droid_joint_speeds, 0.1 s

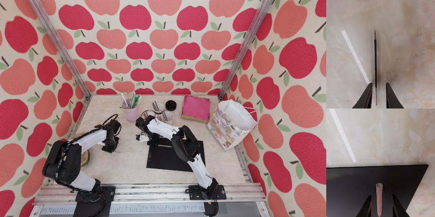R joints 48 128 104 -73 7 -34, 282 -19 28, -1 -18 -98, 99 -13 2, 27. L joints -14 91 51 -49 -6 -88, 250 261 20, 3 11 -99, 95 -30 0, 19. Camera -114 -48 890, 63 -2 -78, -1 -100 1

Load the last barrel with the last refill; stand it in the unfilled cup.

[0.00, 0.00, -0.02, 0.02, 0.01, -0.02, 0.76, 0.00, 0.00, 0.00, 0.00, 0.00, 0.00, 0.79]
